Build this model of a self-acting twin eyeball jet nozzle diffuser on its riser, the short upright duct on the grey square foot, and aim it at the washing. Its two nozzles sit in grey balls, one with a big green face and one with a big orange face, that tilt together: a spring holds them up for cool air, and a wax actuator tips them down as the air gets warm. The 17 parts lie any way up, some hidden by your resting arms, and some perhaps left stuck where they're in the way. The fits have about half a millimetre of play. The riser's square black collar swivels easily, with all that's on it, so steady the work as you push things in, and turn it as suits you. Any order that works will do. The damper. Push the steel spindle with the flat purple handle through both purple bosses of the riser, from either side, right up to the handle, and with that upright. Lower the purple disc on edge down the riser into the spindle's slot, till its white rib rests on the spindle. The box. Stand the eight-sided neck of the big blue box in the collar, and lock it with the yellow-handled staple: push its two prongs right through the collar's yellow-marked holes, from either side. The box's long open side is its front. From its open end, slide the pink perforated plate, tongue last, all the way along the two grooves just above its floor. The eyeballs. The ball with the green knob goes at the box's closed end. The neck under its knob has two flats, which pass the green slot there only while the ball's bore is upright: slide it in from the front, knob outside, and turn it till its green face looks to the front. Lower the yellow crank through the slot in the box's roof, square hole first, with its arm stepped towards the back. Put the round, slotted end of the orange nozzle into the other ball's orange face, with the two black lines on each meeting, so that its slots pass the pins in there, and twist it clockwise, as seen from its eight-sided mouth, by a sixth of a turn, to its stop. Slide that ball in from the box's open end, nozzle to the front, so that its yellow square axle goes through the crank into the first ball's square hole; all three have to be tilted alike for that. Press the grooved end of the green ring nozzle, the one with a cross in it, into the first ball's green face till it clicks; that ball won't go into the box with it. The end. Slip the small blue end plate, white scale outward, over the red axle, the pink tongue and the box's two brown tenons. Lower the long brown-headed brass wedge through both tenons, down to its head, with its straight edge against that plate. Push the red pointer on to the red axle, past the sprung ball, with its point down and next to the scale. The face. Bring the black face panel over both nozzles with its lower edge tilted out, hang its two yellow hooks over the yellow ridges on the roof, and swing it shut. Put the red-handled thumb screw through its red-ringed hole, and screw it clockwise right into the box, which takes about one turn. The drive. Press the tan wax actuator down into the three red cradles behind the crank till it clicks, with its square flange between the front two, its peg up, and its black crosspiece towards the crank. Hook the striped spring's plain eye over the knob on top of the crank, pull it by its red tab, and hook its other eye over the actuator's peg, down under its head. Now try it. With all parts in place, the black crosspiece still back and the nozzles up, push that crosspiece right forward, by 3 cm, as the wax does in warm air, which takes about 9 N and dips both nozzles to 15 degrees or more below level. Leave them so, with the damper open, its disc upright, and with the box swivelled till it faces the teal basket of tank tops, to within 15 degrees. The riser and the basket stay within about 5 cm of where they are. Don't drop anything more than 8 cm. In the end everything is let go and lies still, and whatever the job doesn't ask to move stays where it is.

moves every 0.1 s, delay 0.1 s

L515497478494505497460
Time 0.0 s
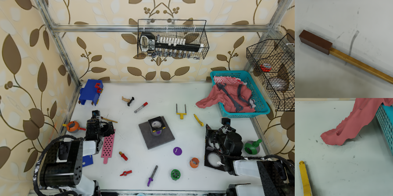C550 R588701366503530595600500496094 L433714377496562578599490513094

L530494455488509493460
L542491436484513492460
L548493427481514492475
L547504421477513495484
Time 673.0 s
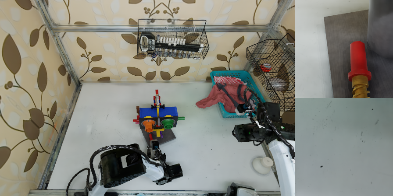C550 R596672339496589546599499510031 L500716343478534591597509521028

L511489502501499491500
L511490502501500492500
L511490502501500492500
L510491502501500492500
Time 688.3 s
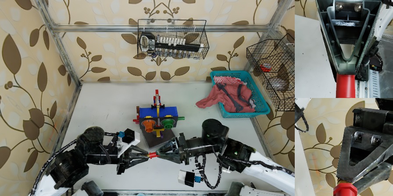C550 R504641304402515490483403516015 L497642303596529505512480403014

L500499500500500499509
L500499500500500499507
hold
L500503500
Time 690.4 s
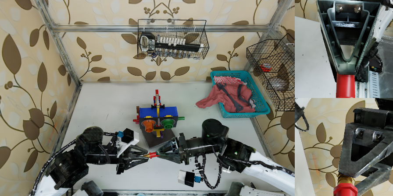C550 R504641304402515490483403515015 L496642304596528506512479403023

L473489493
R501500498 L479490490503503501500
R501500498 L486494486502505501500
L493497485501506501500
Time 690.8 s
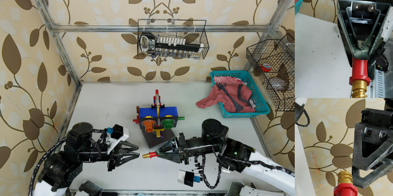C550 R504641304402516490483403515015 L489640306595529510516480403023

L496497489500505501500
L497496492501503500500
L498496494
L498496496
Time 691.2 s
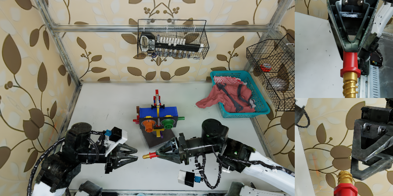C550 R504641304402515489483403515015 L488640304595529506513480403023

L498496496
L498496497
L499497497
hold
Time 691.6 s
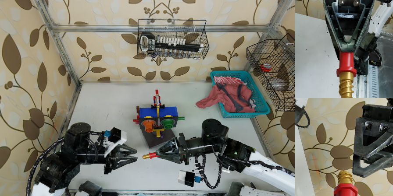C550 R504641304402515489483403515015 L488640303596529506512480403023

hold
hold
hold
R511500498506511498490 L491500513506499505540
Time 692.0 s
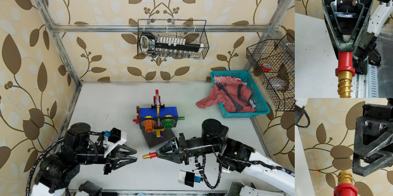C550 R504641304402515489483403515015 L487640303596529505512480403023

R523501495513521497490 L482500526512498510540
R533503494518531497490 L476502537516498514540
R536509500519537495490 L475510534516502517528
R534518513517543494490 L476516528515505518519
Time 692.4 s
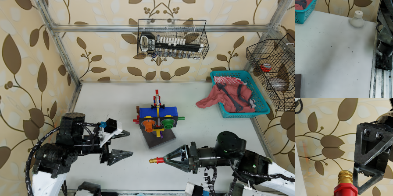C550 R511637296401512503488401503015 L482637315591537517521494402077

R534522523517548494490 L478515526515506517505
R532530534516553494490 L484517529512506516500
R533529541516556496490 L488520533508505515500
R525536554515556499490 L494524538502505514500
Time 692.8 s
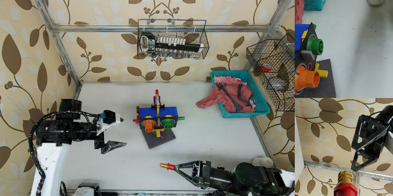C550 R519644293409512539483402489015 L476640327585548520516512402089

R517540564514554502490 L497525541499504513500
R508543569512549503490 L500525542496503512500
R501539563509541505490 L502525542496503511500
R497532556508535508490 L503522541497503511500
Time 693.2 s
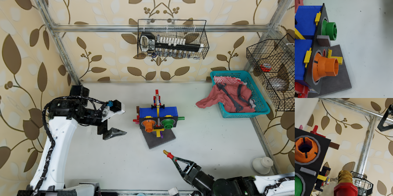C550 R520661309433510573469406485015 L475646340581556515512509401089

R494529551508531511490 L503523542496503510500
R494529549508530512490 L504524543495503510500
R495527548508529513490 L504525542494504510500
R498520544508527514490 L503524537494504510500
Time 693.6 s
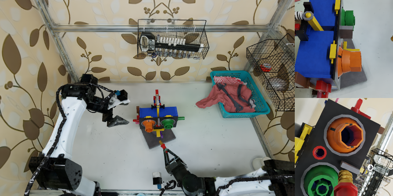C550 R515682325459508591457411488015 L477651355577563510508506401089

R497513540508526515490 L503523531494503510500
R498501529507520516490 L501520519494502508500
R502499520505516513490 L501516510494502507500
R507495510503510510490 L499512501494501505500
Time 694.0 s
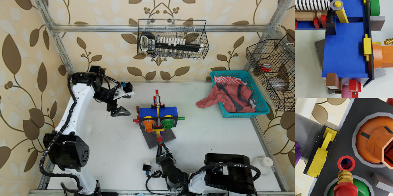C550 R512691337479500598459409491015 L478656367573568507505505400089

R508496504502507506490 L499510497495501504500
R507500502501505503490 L499510495495500504500
R506503502501504501490 L500509496495500503500
R505504501500504500490 L500509496495500503500
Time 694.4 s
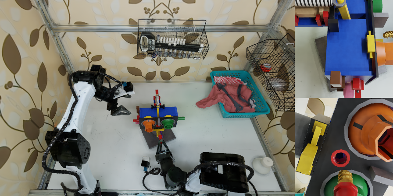C550 R512689339484497599465407491015 L478656368572569506504504400089

R504504501500504500490 L500509496495500503500
R504504501 L500508497496500502500
R502502501 L500506498497500502500
L500504499
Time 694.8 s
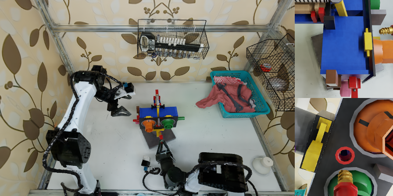C550 R513690339486497599464407492015 L478658367571570504504502400089

L500502499
hold
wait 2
L510510500
L520520500
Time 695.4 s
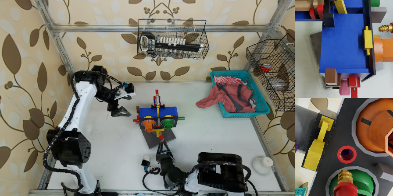C550 R514690339487497599464407493015 L478659367570571503503501400089

L528529499
L530525502502498499500
L526516507506497498500
L522508509508497498500
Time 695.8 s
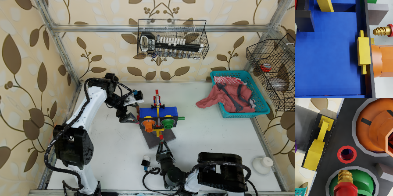C550 R514690339487497599464407493015 L488672364569572495501492400089

L517503509508497498500
L514500508508497498500
L510497507507498498500
L507495505507498498500
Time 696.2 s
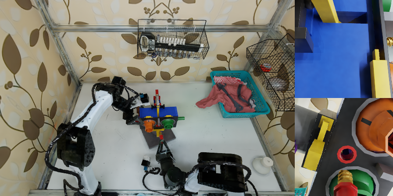C550 R514690339487497599464407493015 L493677366569572498503494400089

L504492505506498498500
L501492503505499498500
L500490502505499498500
L500490501505499498500
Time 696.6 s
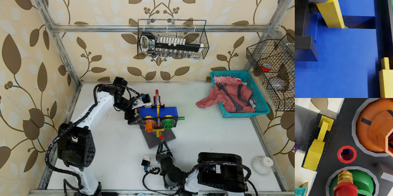C550 R514690339487497599464407493015 L494677366569572499503495400089

L500490501505499498500
L500490500505500498500
L500490501504500499500
L500493501503500499500
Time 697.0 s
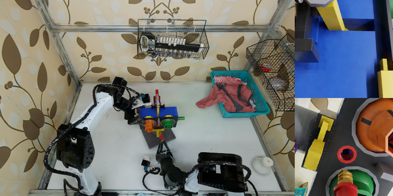C550 R514690339487497599464407493015 L494675367570571502504498400089

L500498501
hold
hold
hold
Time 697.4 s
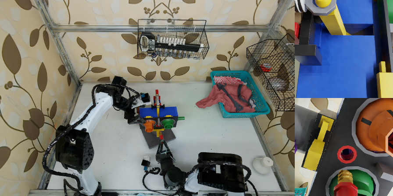C550 R514690339487497599464407493015 L494675367570571503504500400089

L500500499500500500495
L500500499500500500495
L500500499500500500495
L500500500500500500495
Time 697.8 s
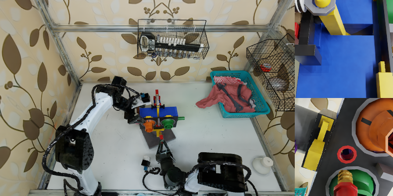C550 R514690339487497599464407493015 L494675367570571503504500400085

L500501500500500500495
L500501500499500500495
L500501500500500500495
L500500500500500500495
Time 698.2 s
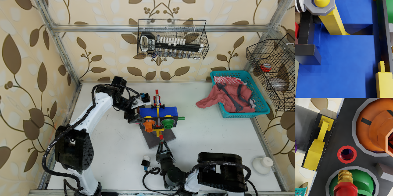C550 R514690339487497599464407493015 L494675367570571503504500400078

L500500500500500500495
L500500500500500500495
L500500500500500500495
L500500500500500500495
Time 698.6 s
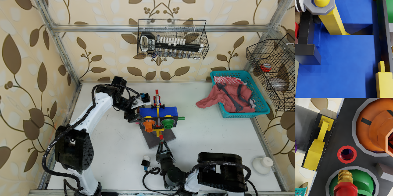C550 R514690339487497599464407493015 L494675367570571503504500400070

L500500500500500500495
L500500499499500500495
L500500499499500500495
L500500498498500500495
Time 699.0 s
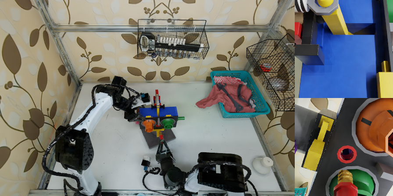C550 R514690339487497599464407493015 L494675367570571504504501400065

L500500498499500500495
L500500498499500500495
L500500498499500500508
hold
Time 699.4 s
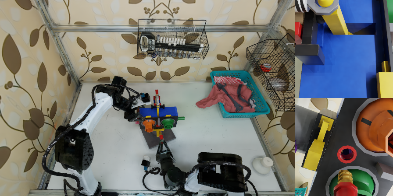C550 R514690339487497599464407493015 L494675367570571504504501400065

hold
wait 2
L500500497499495500500
L500500495500490500500
L501500495500489500500
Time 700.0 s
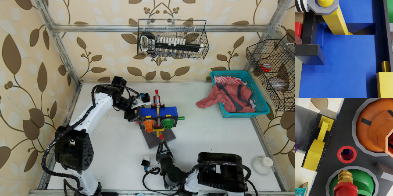C550 R514690339487497599464407493015 L494675367570571505506501400065

L501499497501491500500
L501500500500494500500
L500500500500497500500
hold
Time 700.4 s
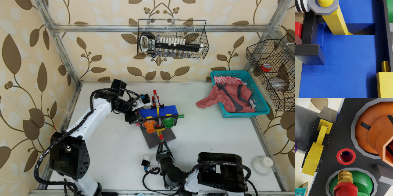C550 R514690339487497599464407493015 L494675366570571511514501401065

hold
hold
R499499504500500500490
R499499508500500498490
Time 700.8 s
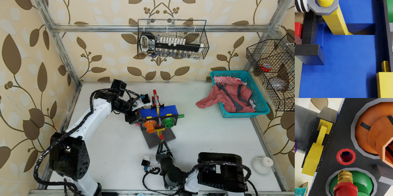C550 R514690339487497599464407493015 L494675366570571511515501401065

R498499512
R496499513500500499490
R494501511
R493503510500498499490
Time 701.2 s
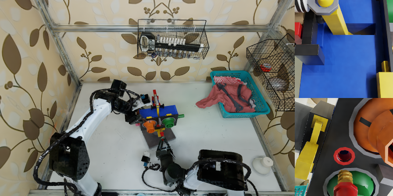C550 R514689343491496599466406493015 L494675366570571511515501401065

R493505507500497498490
R494505505499497498490
R495502502500497498490
R495502501
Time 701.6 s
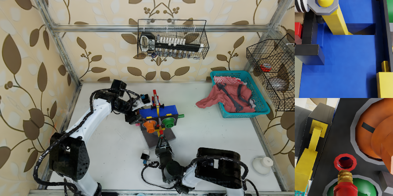C550 R514689345491496599466406493015 L494675366570571511515501401065

R495502500
R496502500
R496501500
R497501500
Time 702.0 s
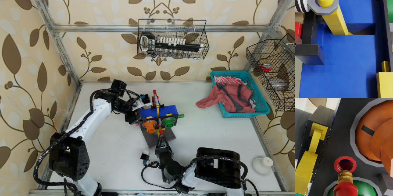C550 R513689345489496599466406493015 L494675366570571511515501401065

R498501500
hold
hold
hold
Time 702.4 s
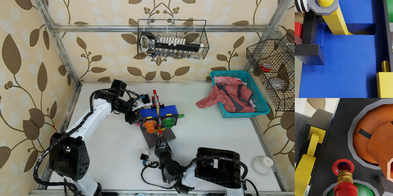C550 R513689345488496599466406492015 L494675366570571511515501401065

hold
R501501502498499496490
R503501504496498493490
R503502504496498493490
R502505502496498492490
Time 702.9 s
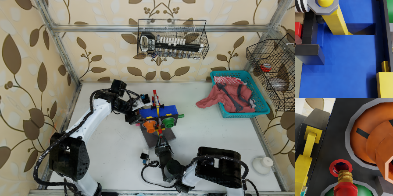C550 R513686347488494599470405491015 L494675366570571511515501401065

R500514499495498488490
R500519498494499487490
R501519498494499486490
R501519498494499486490
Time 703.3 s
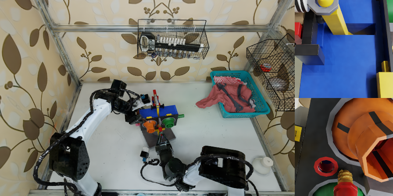C550 R513685347487494599471405490015 L494675366570571511515501401065

R501518499495500487490
R500517499495500488490
R500516500496500489490
R500515500496500490490
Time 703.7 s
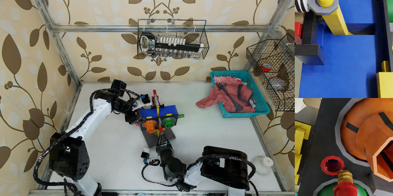C550 R513686347487496599468406492015 L494675366570571511515501401065

R500512500497500491490
R500509500498500493490
R500506500498500495490
R500504500499500497490
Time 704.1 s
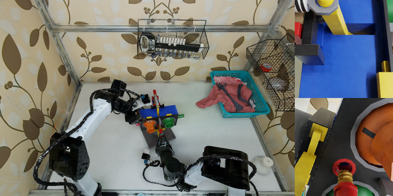C550 R513689347486499599462408494015 L494675366570571511515501401065

hold
hold
hold
hold
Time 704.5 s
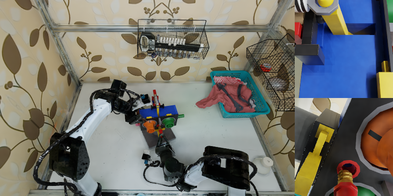C550 R513690347486500599460409495015 L494675366570571511515501401065

R500500502
R500499503
R499499504
R499499504
R498499505
R497500505
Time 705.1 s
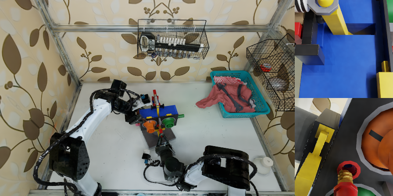C550 R513690347486500599460409495015 L494675366570571511515501401065

R496499504
R497499504
R497499503
R497499503
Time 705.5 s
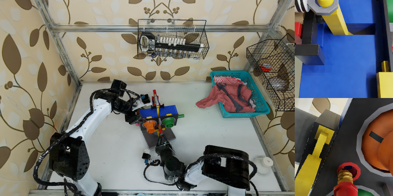C550 R513690348485500599460409494015 L494675366570571511515501401065

R497499503
R497499503
R498500502
R499501501
R500502501
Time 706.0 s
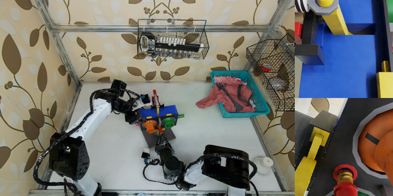C550 R513689348486500599461408494015 L494675366570571511515501401065

R499502501
R500502500
hold
hold
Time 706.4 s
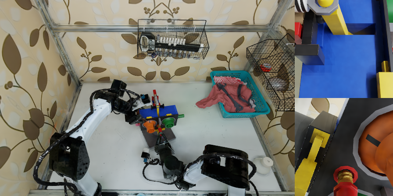C550 R512689349486500599461408494015 L494675366570571511515501401065

R500501502
R499501504
R499501506
R499501507
R499501507
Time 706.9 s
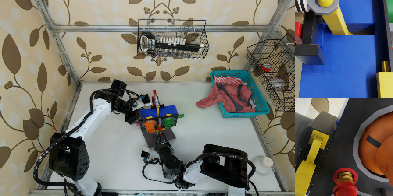C550 R512689350486500599461408494015 L494675366570571511515501401065

R499501507
R499501505
R500500500
hold
R500500499
hold
R500500499497500523490
R500500499494500546490
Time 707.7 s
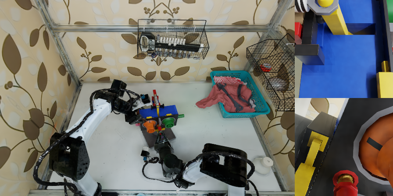C550 R512689350486500599463407495015 L494675366569571511515501401065

R500500500492500564490
R500500502491500574490
R500500503490500579490
R499499504490500582490
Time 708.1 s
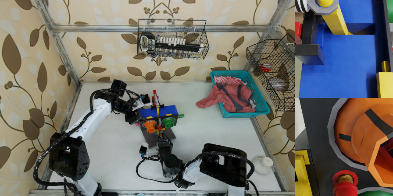C550 R512689351487500599517401502015 L494675366569571511515501401065

R499499503490499584490
R499499503489500584490
R500499503489500585490
R499498503489500585490
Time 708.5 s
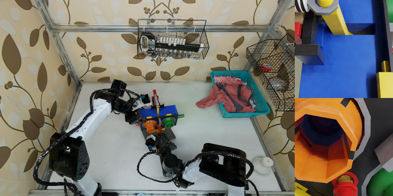C550 R513690351488501599581443510015 L494675366569571511515501401065

R500498502490500584490
R500498502490500584490
R500498503490500584490
R500498502490500585490
